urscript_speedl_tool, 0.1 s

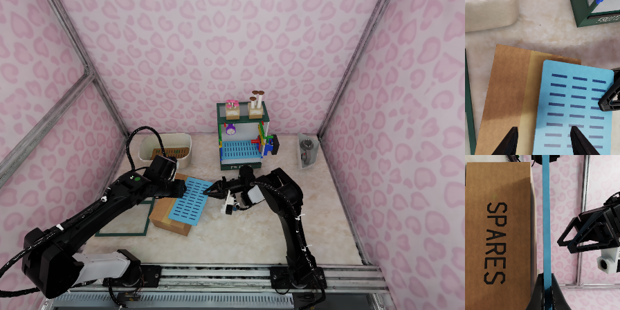R -107 768 435, -96 0 -26, 0 -100 0, 6. L -216 719 426, 19 86 47, 98 -14 -14, 55. Camera 880, 0 77 64, 100 0 0

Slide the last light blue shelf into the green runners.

speedl(in_tool([-0.008, 0.002, -0.025, 0.02, -0.03, 0.00]), a=5) # right
rq_move(255) # right
speedl(in_tool([0.009, -0.011, -0.018, 0.00, -0.01, 0.03]), a=5) # left
rq_move(101) # left
